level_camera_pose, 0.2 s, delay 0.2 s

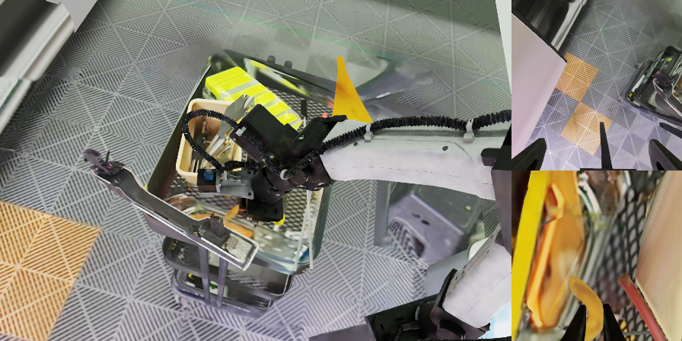R 59 618 253, -32 95 -1, -1 1 100, 16. L -325 317 140, -12 87 48, 96 -1 27, 94. Camera 639, 12 88 47, 99 -13 0
R515655313468595499499501600016 L419579285488587548596499527094

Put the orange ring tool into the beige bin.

R515648313469595498499501600000
